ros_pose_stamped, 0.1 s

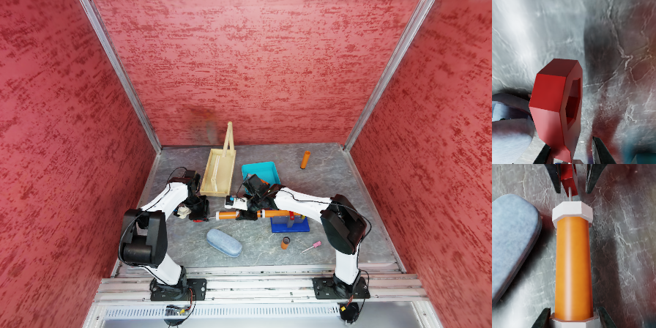R 268 84 84, -1 62 -78, 100 2 0, 36. L 269 223 67, -4 -31 -95, 100 0 -5, 30. Camera -116 51 888, 64 0 -77, -1 -100 0
right_pose: {position: {x: 0.2685, y: 0.0840, z: 0.0841}, orientation: {x: -0.662, y: -0.673, z: -0.232, w: 0.234}}
right_gripper: {position: 0.0359}
left_pose: {position: {x: 0.2688, y: 0.2227, z: 0.0666}, orientation: {x: 0.695, y: 0.702, z: -0.127, w: 0.095}}
left_gripper: {position: 0.0301}

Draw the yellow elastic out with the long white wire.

right_pose: {position: {x: 0.2686, y: 0.0840, z: 0.0839}, orientation: {x: -0.662, y: -0.673, z: -0.232, w: 0.233}}
right_gripper: {position: 0.0000}
left_pose: {position: {x: 0.2690, y: 0.2228, z: 0.0666}, orientation: {x: 0.694, y: 0.702, z: -0.128, w: 0.095}}
left_gripper: {position: 0.0257}
